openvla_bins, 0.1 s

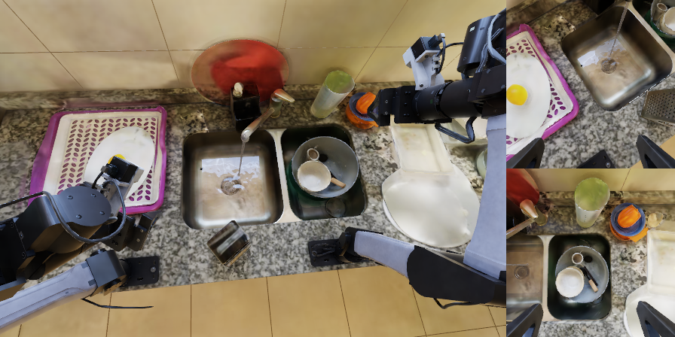R 299 -127 500, -10 -15 98, 99 -6 9, 92. L -232 71 463, 20 -19 96, 89 45 -10, 92. Camera 707, 6 -36 -93

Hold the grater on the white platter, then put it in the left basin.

128 128 128 128 128 128 255 131 132 128 130 130 127 255
